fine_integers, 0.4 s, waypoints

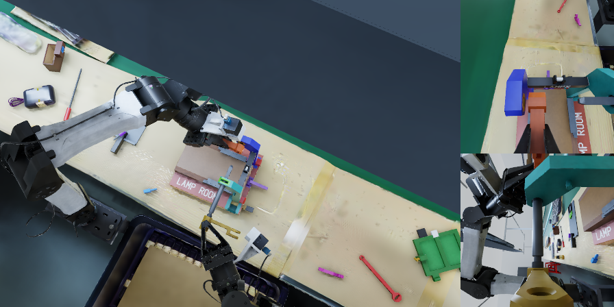R 107 57 185, 65 76 0, 1 0 -100, 20. L 301 107 188, 4 -70 -72, -100 -7 1, 14. Camera 64 -26 1053, 24 12 -96, 45 -89 0
10727,5662,18457,-14952,5518,-5598,1987,30116,10735,18807,18353,-17065,7357,1358

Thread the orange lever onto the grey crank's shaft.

12126,5816,18739,-14887,5567,-5499,0,30107,10738,18802,18353,-17065,7357,0
